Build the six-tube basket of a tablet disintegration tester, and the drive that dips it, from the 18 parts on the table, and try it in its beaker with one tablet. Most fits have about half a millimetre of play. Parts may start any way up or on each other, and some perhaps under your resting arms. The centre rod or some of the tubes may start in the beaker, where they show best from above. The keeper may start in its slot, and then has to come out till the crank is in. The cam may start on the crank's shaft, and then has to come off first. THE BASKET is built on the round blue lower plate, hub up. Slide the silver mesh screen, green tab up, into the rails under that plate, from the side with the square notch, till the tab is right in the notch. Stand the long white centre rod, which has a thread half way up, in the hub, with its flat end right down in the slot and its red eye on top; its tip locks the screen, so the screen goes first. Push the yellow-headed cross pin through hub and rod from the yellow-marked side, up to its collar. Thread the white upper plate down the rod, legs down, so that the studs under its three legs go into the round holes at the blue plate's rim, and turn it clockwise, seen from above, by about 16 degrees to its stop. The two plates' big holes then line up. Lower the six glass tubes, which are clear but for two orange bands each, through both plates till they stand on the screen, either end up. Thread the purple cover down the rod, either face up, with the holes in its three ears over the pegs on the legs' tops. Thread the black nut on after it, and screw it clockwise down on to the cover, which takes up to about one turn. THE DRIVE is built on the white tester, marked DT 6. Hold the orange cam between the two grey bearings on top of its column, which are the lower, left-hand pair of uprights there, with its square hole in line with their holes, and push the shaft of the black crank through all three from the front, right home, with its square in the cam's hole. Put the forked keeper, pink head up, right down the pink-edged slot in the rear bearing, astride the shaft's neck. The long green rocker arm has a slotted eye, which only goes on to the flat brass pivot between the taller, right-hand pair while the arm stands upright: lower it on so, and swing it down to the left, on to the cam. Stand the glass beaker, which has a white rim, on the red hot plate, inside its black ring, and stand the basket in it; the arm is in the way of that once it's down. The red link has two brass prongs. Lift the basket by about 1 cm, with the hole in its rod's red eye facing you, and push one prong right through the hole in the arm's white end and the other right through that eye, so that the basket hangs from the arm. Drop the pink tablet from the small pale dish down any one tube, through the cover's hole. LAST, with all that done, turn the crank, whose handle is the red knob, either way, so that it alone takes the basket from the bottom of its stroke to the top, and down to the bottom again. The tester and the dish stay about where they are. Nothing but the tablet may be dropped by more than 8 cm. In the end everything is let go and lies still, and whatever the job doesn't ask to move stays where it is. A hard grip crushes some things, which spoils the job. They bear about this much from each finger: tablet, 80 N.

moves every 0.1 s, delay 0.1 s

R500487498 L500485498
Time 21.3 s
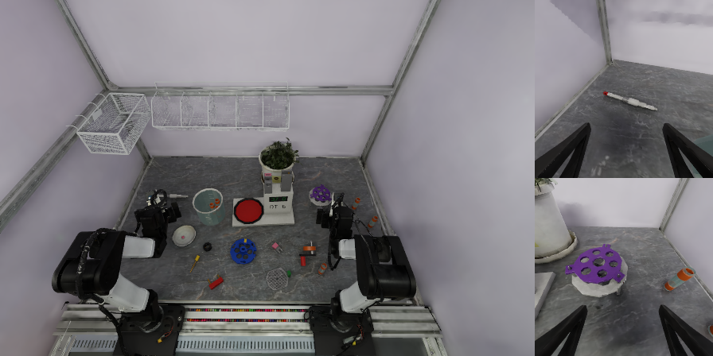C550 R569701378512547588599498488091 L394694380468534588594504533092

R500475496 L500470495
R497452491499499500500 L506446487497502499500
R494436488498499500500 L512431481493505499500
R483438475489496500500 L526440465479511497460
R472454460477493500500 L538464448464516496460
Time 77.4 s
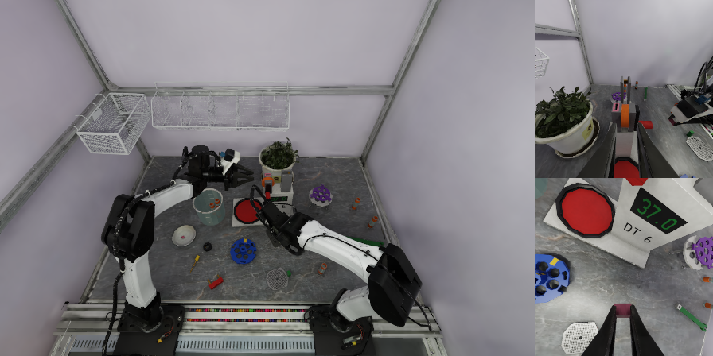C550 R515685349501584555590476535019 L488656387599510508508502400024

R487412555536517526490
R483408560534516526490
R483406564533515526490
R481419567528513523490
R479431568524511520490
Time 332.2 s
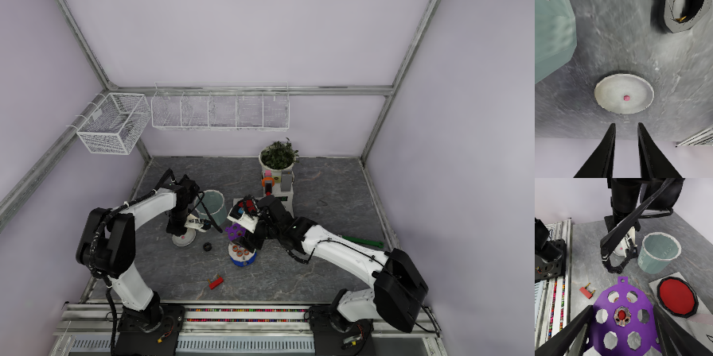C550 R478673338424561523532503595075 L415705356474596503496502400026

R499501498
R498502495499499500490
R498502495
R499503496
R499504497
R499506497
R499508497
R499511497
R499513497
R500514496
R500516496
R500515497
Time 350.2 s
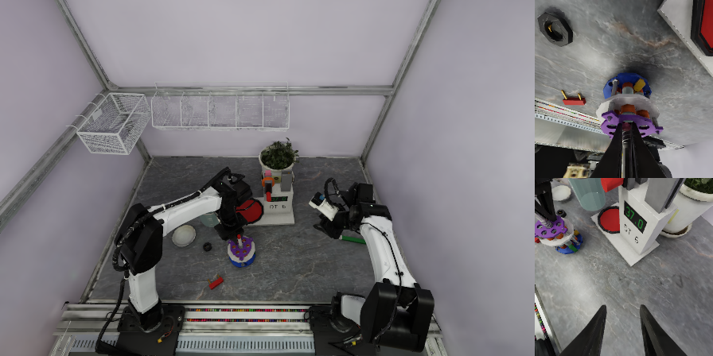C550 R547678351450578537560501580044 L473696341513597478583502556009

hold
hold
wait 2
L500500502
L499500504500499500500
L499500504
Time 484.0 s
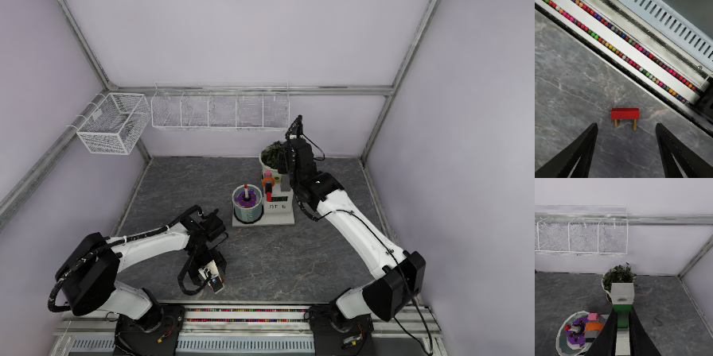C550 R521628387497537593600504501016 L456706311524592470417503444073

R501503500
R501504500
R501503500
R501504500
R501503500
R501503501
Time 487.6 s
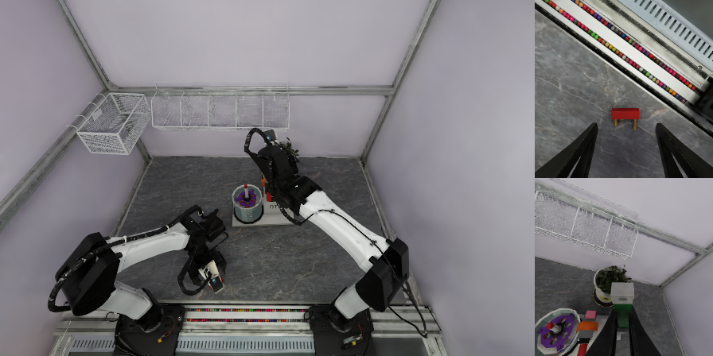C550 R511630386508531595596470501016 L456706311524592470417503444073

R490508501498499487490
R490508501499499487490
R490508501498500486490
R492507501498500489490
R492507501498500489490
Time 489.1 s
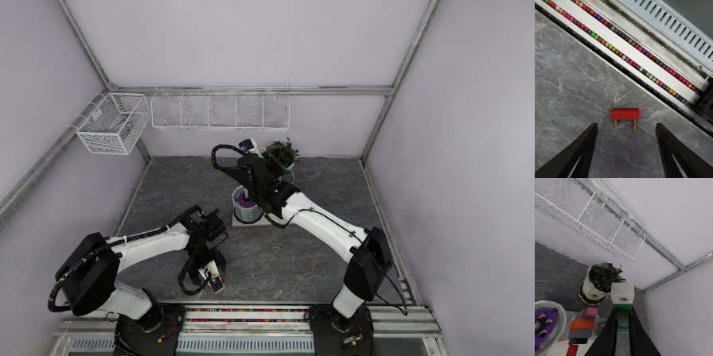C550 R503634386518525595581442500015 L456706311524592470417503444073

R494510500498499489490
R494510500499499489490
R494511500499500488490
R493512500499500487490
R493513501498500486490
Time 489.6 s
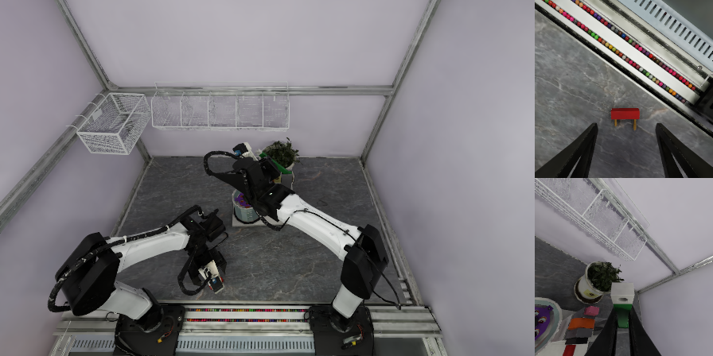C550 R501636386520523595575434500015 L456706311524592470417503444073

R493513501498500486490
R495511501498500489490
R495511501498500489490
R495512500499500488490
R494513500499500487490
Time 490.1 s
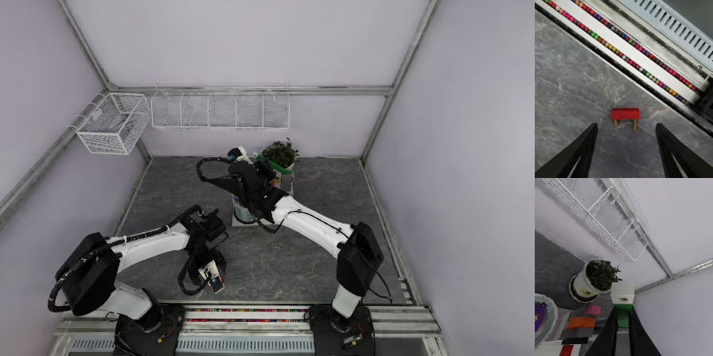C550 R499638386523520595568427499015 L456706311524592470417503444073

R494514500499500486490
R494514501498500486490
R496512501498501489490
R496512501498501488490
R496512501498501488490
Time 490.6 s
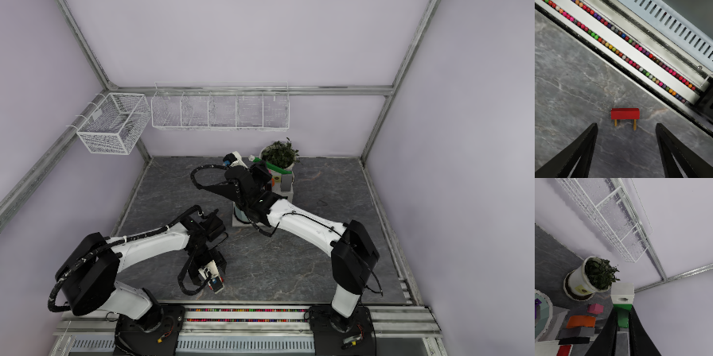C550 R497640385525517595559419499015 L456706311524592470417503444073

R496514500498500486490
R495514500499500486490
R496514500499500486490
R496514501499501486490
R497514501499501486490
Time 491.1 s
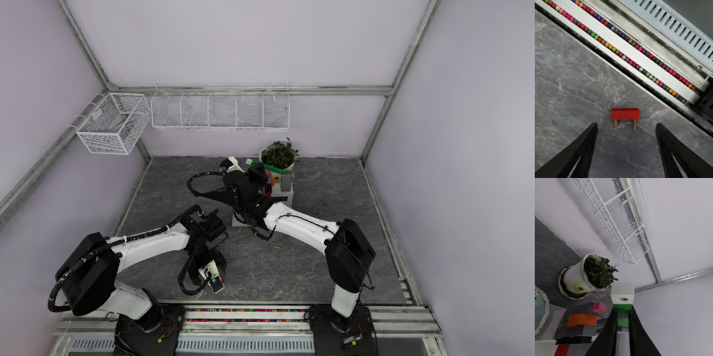C550 R495643385526513596549413498015 L456706311524592470417503444073

R497514501498501486490
R497514501498501487490
R497514501498501486490
R498512501499501488490
R499512501499501489490
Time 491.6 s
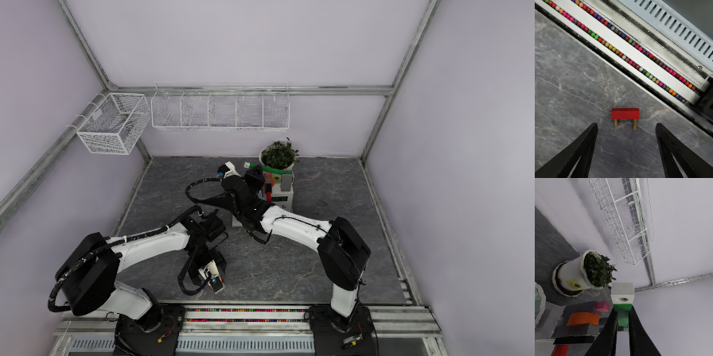C550 R494647385527509596538407498015 L456706311524592470417503444073

R499512501499502489490
R499513501499502488490
R498515500499501486490
R499515500499501486490
R499512501499502489490
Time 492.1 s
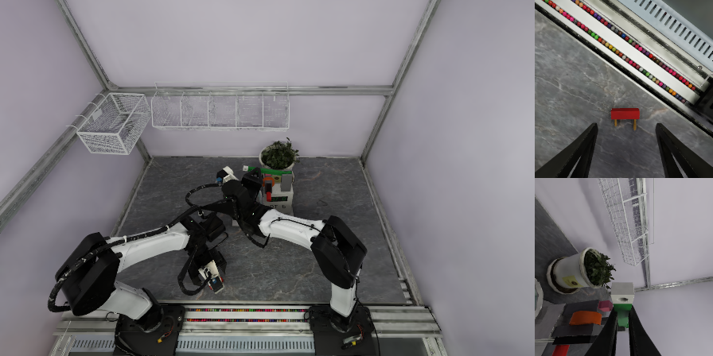C550 R493649385528505596528404497015 L456706311524592470417503444073

R500513501498502488490
R501513500498502488490
R501514500499502487490
R501514500499502487490
R501514500499502487490
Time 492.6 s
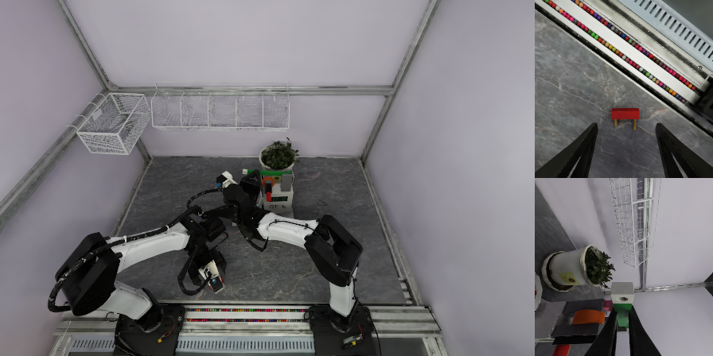C550 R492653385528502596517401497015 L456706311524592470417503444073

R501511500499502490490
R502511501500503490490
R502511501500503490490
R502513501500502488490
R502513501500502488490
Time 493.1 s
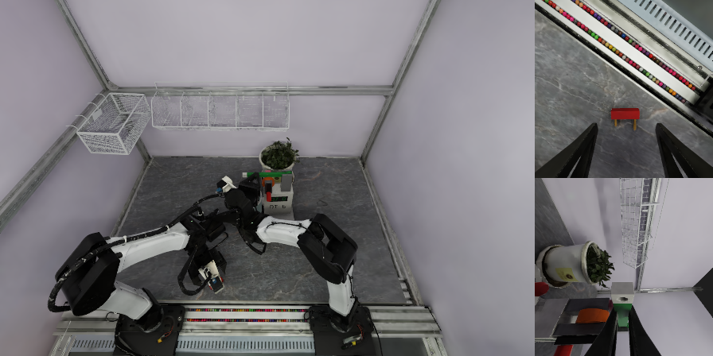C550 R492656385528498596506400496015 L456706311524592470417503444073

R502513501500502488490
R501510500499502491490
R501507500499502493490
R501504500499502496490
R502503501499502497490
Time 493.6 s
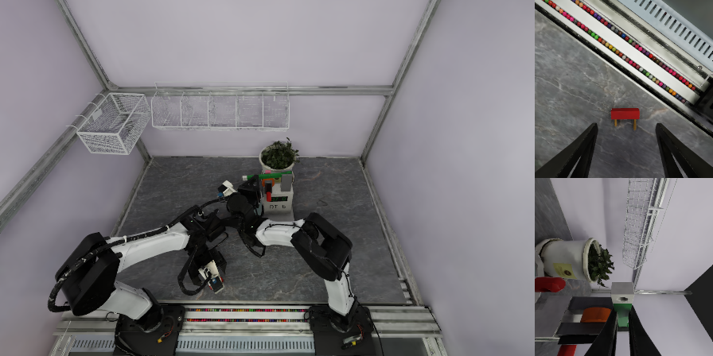C550 R492658385528495596497400496015 L456706311524592470417503444073

R502503500499502498490
R502503500
R502503500
R502502500
R502501500
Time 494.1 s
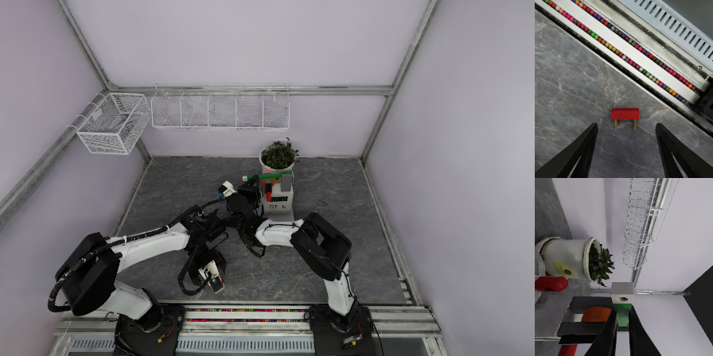C550 R492659385528496596495400497015 L456706311524592470417503444073

hold
hold
R501501500500501500514
R501501500500501500512
R501500500500501500510
R497497501
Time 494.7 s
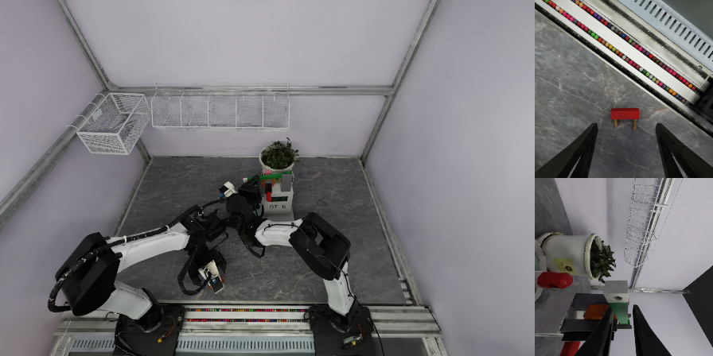C550 R493660385532496595494400498027 L456706311524592470417503444073

R496496501501497501500
R495496501501497501500
R495496501501497501500
R496496501
R497496501
R498496501
R499496500
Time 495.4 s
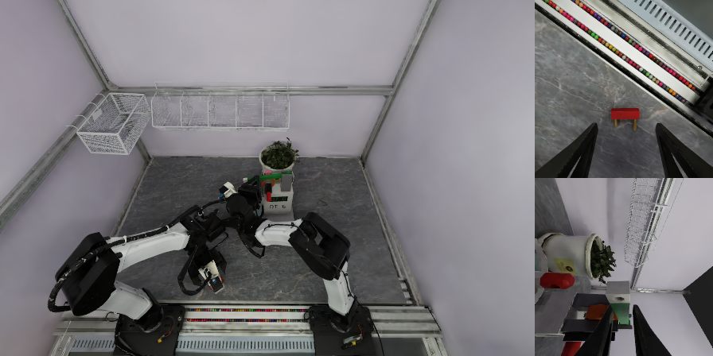C550 R493660385530496595494400498027 L456706311524592470417503444073

R499496500
R500496500
R500497500
R501497500
R500497500
R500497500
R500498500
R501498500
R501498500
R500498500
R500498500
R500498500
hold
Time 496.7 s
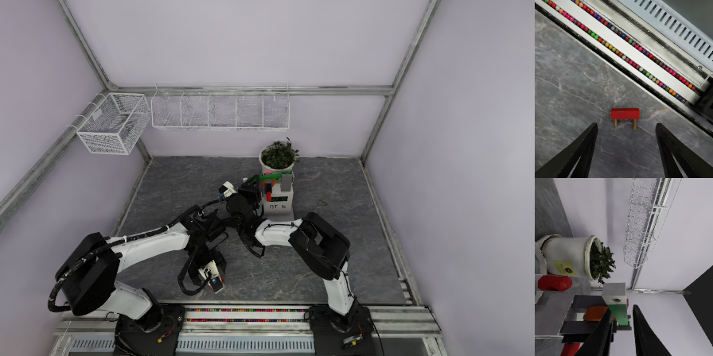C550 R492660385530496595495400497027 L456706311524592470417503444073

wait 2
L501511499
L502521498500499499500
L502527497
L504527498
L506522501
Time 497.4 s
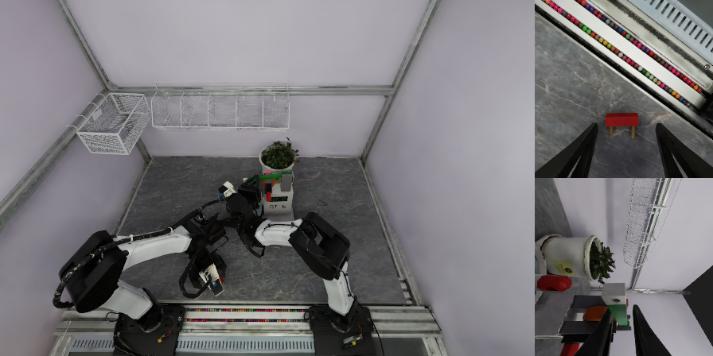C550 R492660385530496595495400497027 L455713309523592469417502444073

L506519502
L505512501
L504507501
L503503500
L501503499
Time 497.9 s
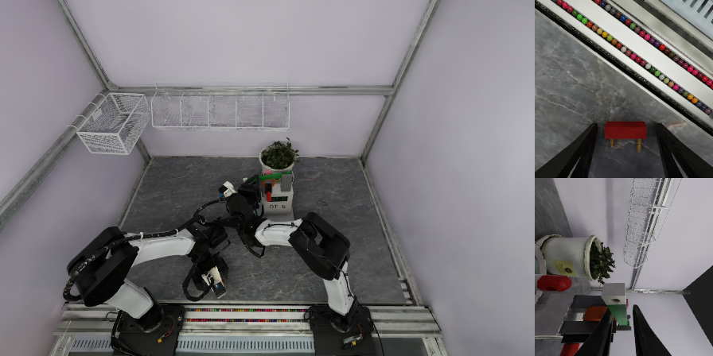C550 R492660385530496595495400497027 L456716310524592470417504444073

L500503498
L500503498
L500502498
L500502498
hold
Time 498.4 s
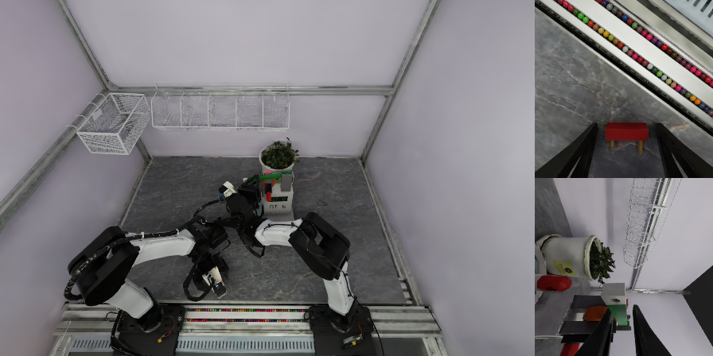C550 R492660385530496595495400497027 L457717310525592470417504444073

L500500499499500500460
L500500500499500500460
L500500500500500500460
L500499501500500500460
L500499501500500500460
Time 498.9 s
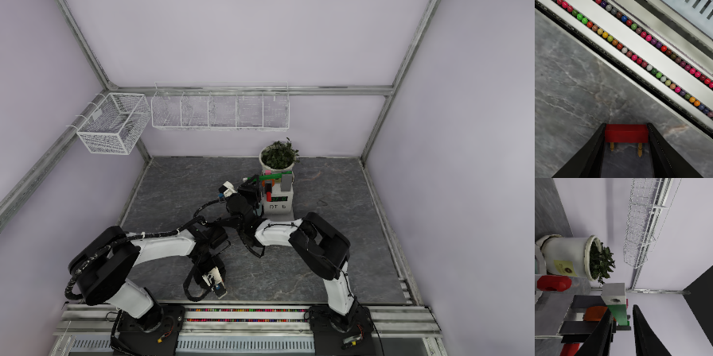C550 R492660385530496595495400497027 L457717310525592470418504444049

L500499501500500500460
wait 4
R500500488
R500500476
R504498466
R506499459
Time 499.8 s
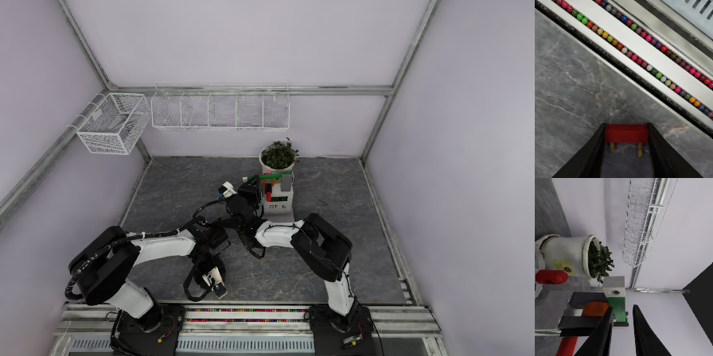C550 R492658381529495596496400496027 L457717310525592469418503444049

R526489463
R544480468498503498500
R555472470498503498500
R555470470498502497500
R527496464495488493500 L499488500
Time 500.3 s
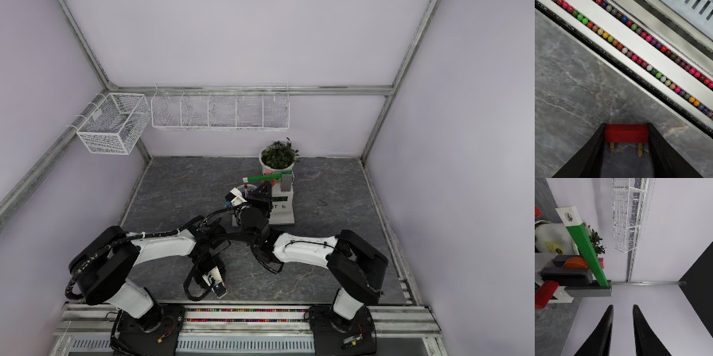C550 R507643366529494596502400493027 L457717310525592469418503444049

R498522457492474488500 L498476501500499500490
R469544454491462485500 L492462511501493498490
R451553455491456486500 L485452521502488496490
R446555457491454487500 L477450529501483495490
R445553455492453489500 L475451530501481494490
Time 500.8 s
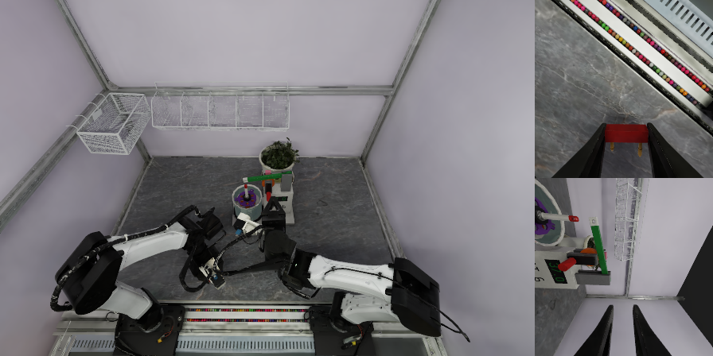C550 R503648349489498599495400497027 L454704318532592476425508434049

R446551452492452491500 L483451528500482494490
R446550449492452492500 L494448526500483494490
R447549448492452492500 L506450523500486494490
R448549446492451492500 L512454519499486494490
R447543455493457494500 L511466512498487496490
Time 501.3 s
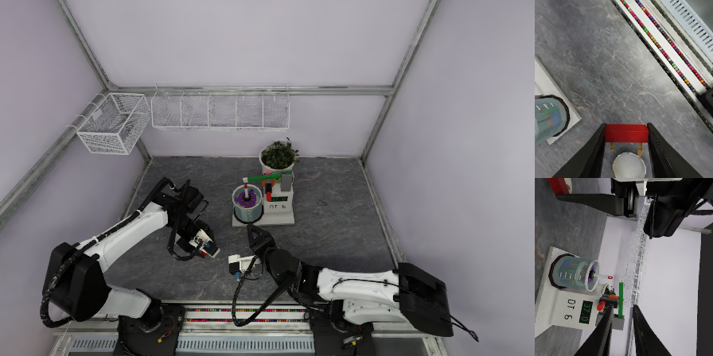C550 R485663333438508578487401500027 L453684331544589488442518421049

R446540465494463495500 L509475509497488497490
R450532482496474496500 L505488504497492498490
R457519496498484499500 L503495502497495499490
R462503505500491503500 L502499501498497500490
R468500509501495504500 L502499502
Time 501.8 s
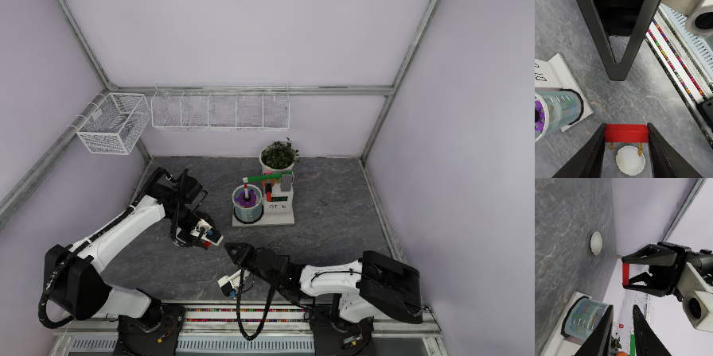C550 R467674328418517554481402501027 L455678333546588489449516415049

R480503507501497502500 L502498502
R490507503 L501498503
R496508501 L501498503
R498509501 L501498502
R498510501 L501499502
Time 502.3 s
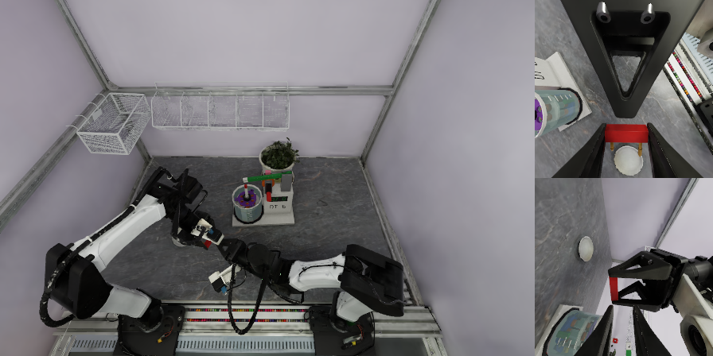C550 R463672329416513553485401500027 L455678333546588489451515414049

R498511501
R499510501
R500507501
R500503500
hold
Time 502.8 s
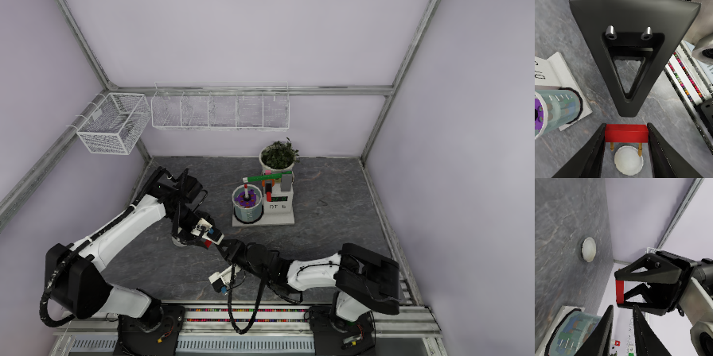C550 R462674329416514552483401500027 L455678334547588489451516414049

R500502499
hold
hold
R501502500
R501502500
R501502500
R501502499
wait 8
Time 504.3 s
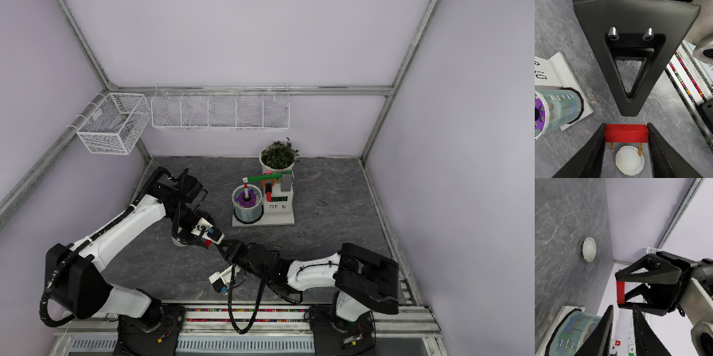C550 R462675329416515552483402500027 L455678334547588490451516414049

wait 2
R493503505498500497500
R485506508497501495500
R480506510497500495500
R480504511498500496500
R485504510
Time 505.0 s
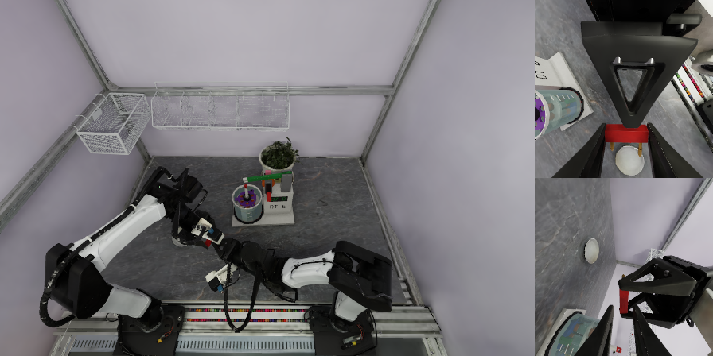C550 R458677331417519552479402502027 L455678334547588490451516414049

R486503509
R490501506
R493498504
R495495503
R495495503
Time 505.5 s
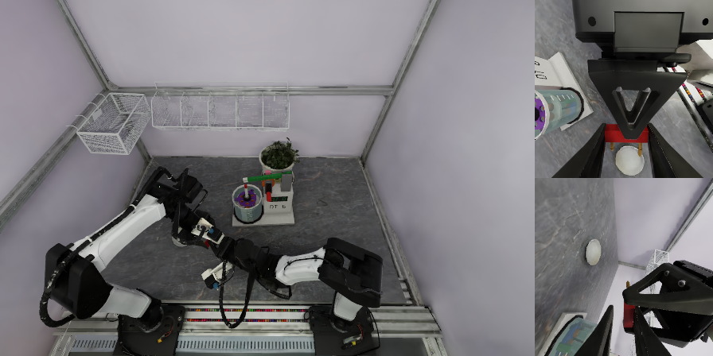C550 R455679333417521552477403503027 L455678334547588490451516414049

R496495503
R497497503
R498500502
hold
hold
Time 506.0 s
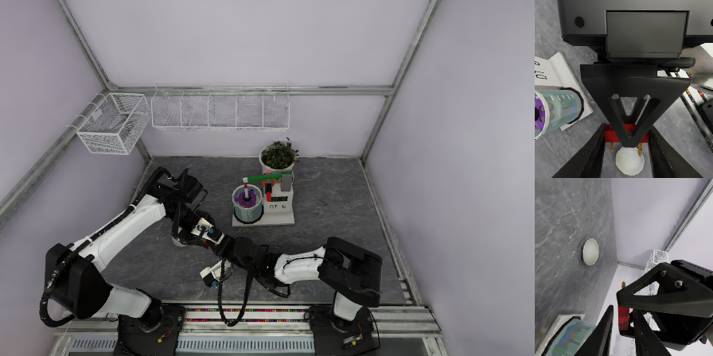C550 R454678334417521552477403503027 L455678334547588490451516414049

hold
R500499500500500501474
R500499500500501501474
R501501500499501500490
R501502500499501500490
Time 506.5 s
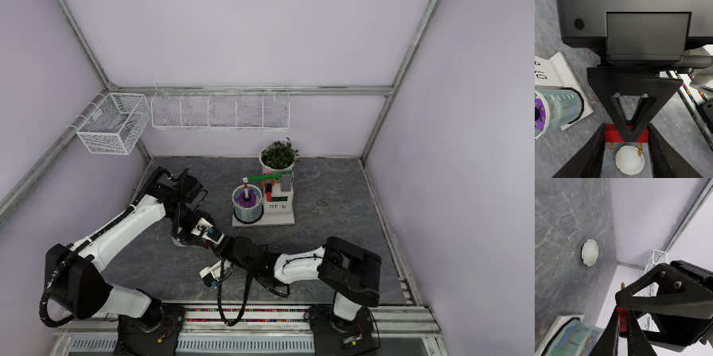C550 R454677334417520551478403503011 L455678334547588490451516414049

R501502500499500500490
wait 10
L500500499500500500514
L500500499500500500511
L500500499500500500510
hold
R499499498
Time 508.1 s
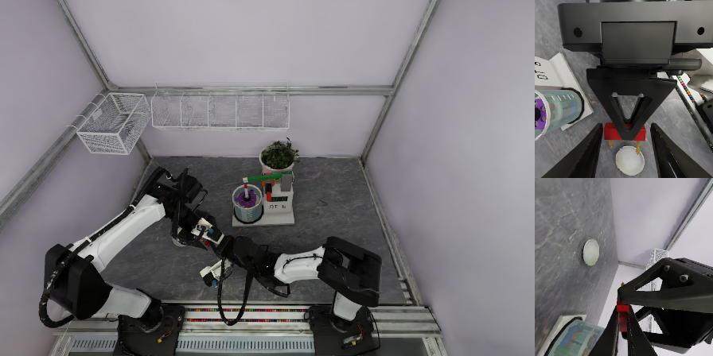C550 R455678334417521552478403505011 L455677334547588490451517414060

R499499498
R499499498
R499499498
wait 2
L493490502
L487479503
L488473514500495496464
L491473524500491492464
R505496506495507505490 L502485537496485486481
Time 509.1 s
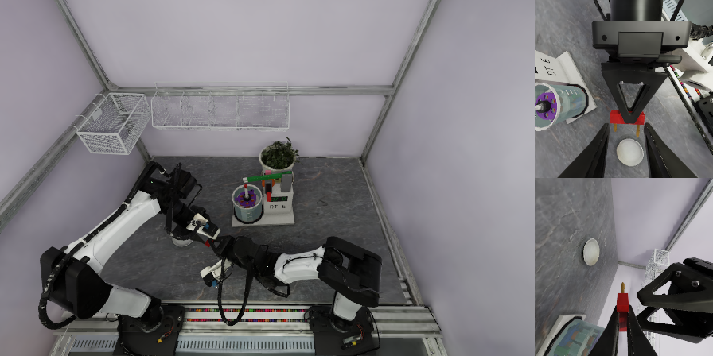C550 R455678334417521552478403504011 L452672336549587493455519413034

R509494511489514510490 L512495549494481481500
R516491519481522519490 L520501560493479476500
R520486525476529526490 L523499568494477473500
R523482529474532533490 L525496571494478472500
R524479530474533537490 L525494573494479471500
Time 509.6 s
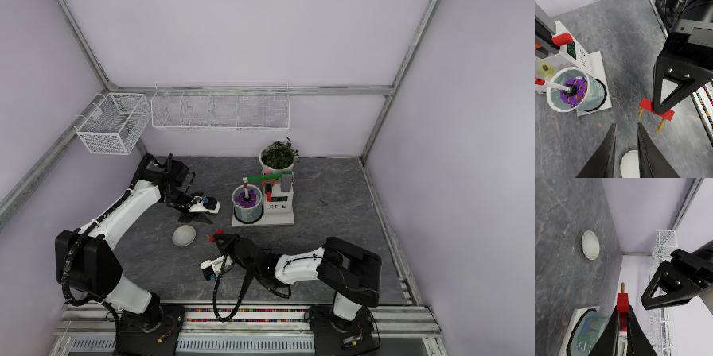C550 R460678340427520566496403526011 L456672355570572501485516402024

R526478532475534541490 L525492574494482470500
R527480533476534543490 L523490575494484470500
R528481533478533545490 L521489571495487472500
R528481533480533546490 L520488565496490474500
R527478533483532549490 L522493546499494481500
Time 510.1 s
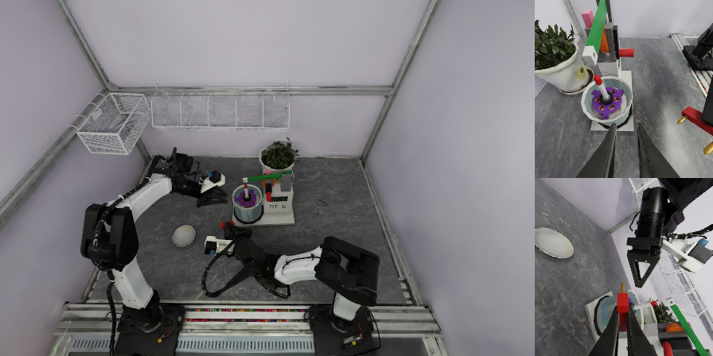C550 R469676348449515585548423542011 L464675378587548509509503400024

R527475534485532551490 L525498532501497487500
R527475534488532553490 L525502520503499492500
R528476533490531554490 L526508514502500495500
R527478531493529552490 L518511510501500497500
R527479529496528551490 L509510510
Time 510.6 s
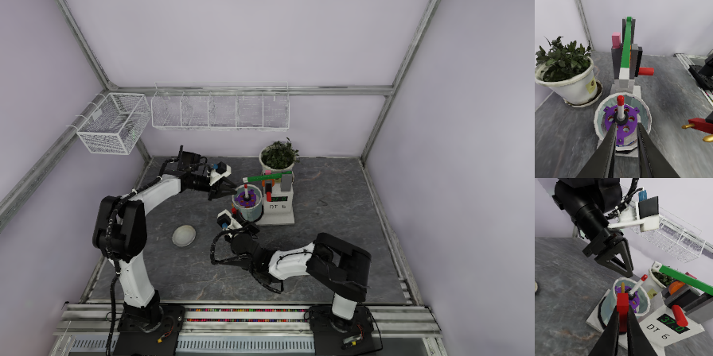C550 R477672359476508597591468525011 L472674384591539511511502401024

R521482529498522541490 L503508510
R515485529500516531490 L502507509
R509488529501510520490 L501508508
R505490528501506513490 L501508507
R501492519501503509490 L501507506
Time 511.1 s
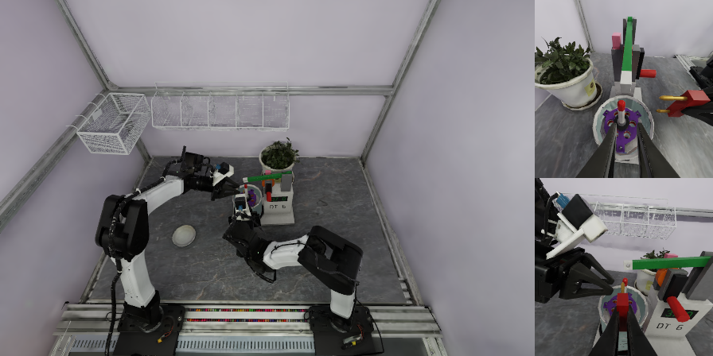C550 R482670369493505600600499507011 L473676385592538512512502401024

R499492510501501507490 L500504504
R497493504501500505490 L500501503
R497493503501500505490
R497493503501500504490
R497493503501501504490
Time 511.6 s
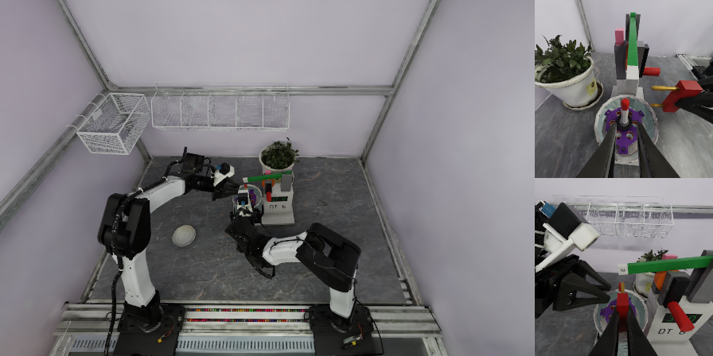C550 R482670371494505600600502506011 L474676386592538512512503401024

R498494503501501504490
R499496502
hold
hold
hold
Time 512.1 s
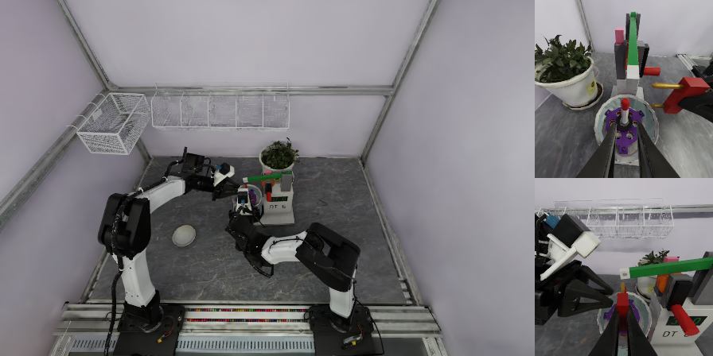C550 R481668372494504600600506506011 L474677386592538512512503401024

hold
L508505501501501500500
L517510502
L521513503502501500500
L523513503
L518510503
L514510504
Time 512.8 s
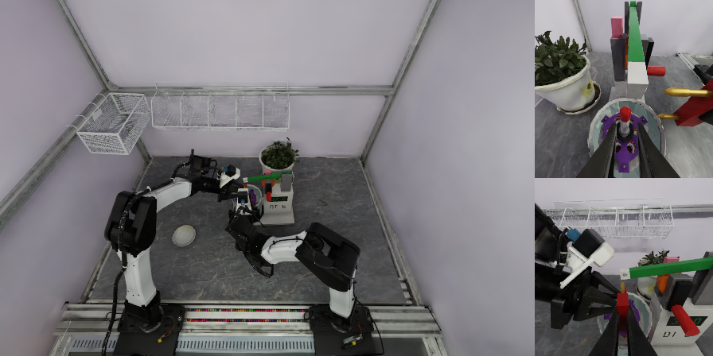C550 R481668372494504600600506506011 L479680387592537511510503401024

L508507503
L505506501
L502504500
L502504499
L501504498
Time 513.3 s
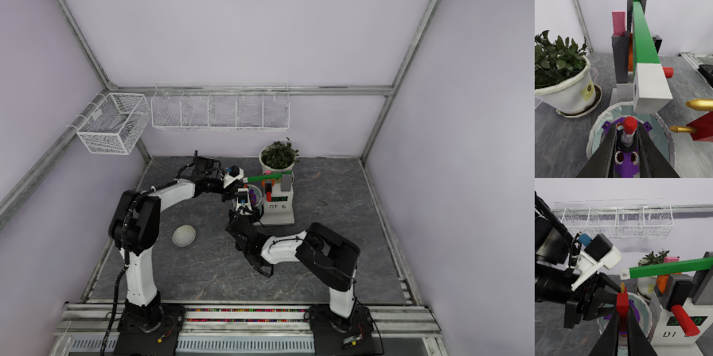C550 R481668372494504600600506506011 L481681388592537512511504401024

L501504498
L501503498
L502501498
L501500499
hold
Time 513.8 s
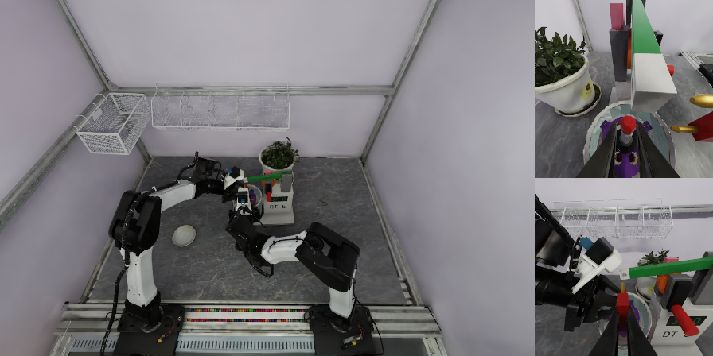C550 R481668372494504600600506505011 L482683388592538512511504401024

hold
L499499500501501500476
L499499500501501500476
L500499500500501500490
L500499500500501500490
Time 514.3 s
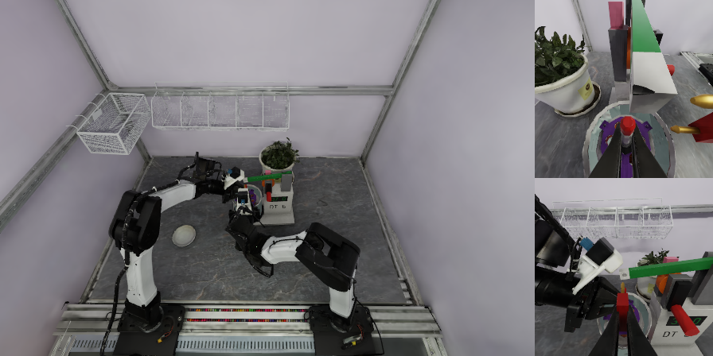C550 R481668372494504600600506505011 L482683388592538512511504401010

L500499500500501500490
hold
hold
hold
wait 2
L501496499500502500490
